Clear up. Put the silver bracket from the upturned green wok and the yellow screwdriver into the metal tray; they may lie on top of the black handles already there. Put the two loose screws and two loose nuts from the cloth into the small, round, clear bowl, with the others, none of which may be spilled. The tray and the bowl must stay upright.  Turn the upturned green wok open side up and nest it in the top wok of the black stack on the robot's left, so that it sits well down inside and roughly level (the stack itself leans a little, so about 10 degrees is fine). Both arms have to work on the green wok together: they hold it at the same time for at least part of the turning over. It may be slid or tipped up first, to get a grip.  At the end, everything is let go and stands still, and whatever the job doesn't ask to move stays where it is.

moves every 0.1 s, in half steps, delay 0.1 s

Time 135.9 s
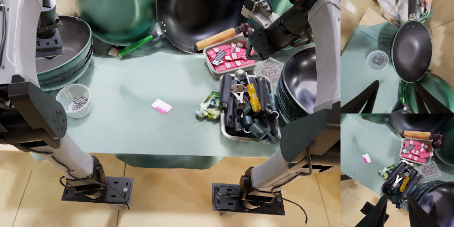C560 R555608358484591537586495550043 L410606365455586525466458584071

L501506503
L501506503
L501506503
L501506503
L501506503
L501506503
L501504503
L501504503
L501502503
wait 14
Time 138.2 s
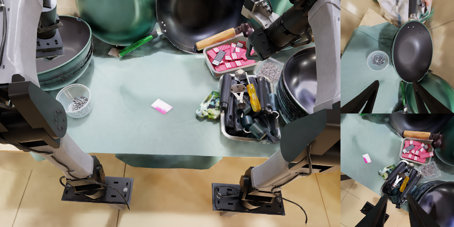C560 R555608358484591537586495550043 L410606365454586524466458584071

hold
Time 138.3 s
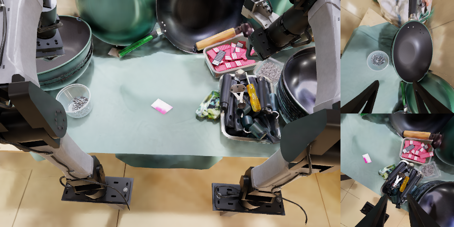C560 R555608358484591537586495550043 L410606365454586524466458584071

done
